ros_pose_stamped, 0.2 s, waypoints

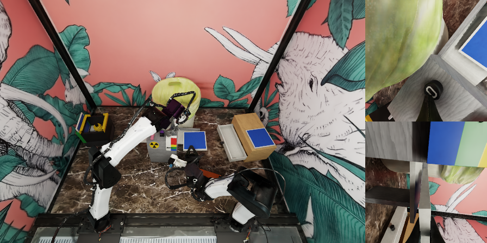R 310 -105 161, 100 -2 -7, 7 8 99, 9. L 398 6 237, 57 -6 -82, -72 -53 -45, 0. Camera -122 -35 904, 63 -3 -77, -1 -100 3
right_pose: {position: {x: 0.3096, y: -0.1055, z: 0.1609}, orientation: {x: 0.500, y: 0.535, z: 0.456, w: 0.506}}
right_gripper: {position: 0.0095}
left_pose: {position: {x: 0.3979, y: 0.0056, z: 0.2370}, orientation: {x: -0.830, y: 0.472, z: -0.274, w: 0.117}}
left_gripper: {position: 0.0000}

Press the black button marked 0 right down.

right_pose: {position: {x: 0.3137, y: -0.0986, z: 0.1779}, orientation: {x: 0.512, y: 0.487, z: 0.493, w: 0.508}}
right_gripper: {position: 0.0000}
left_pose: {position: {x: 0.4045, y: -0.0036, z: 0.2562}, orientation: {x: -0.829, y: 0.454, z: -0.312, w: 0.092}}
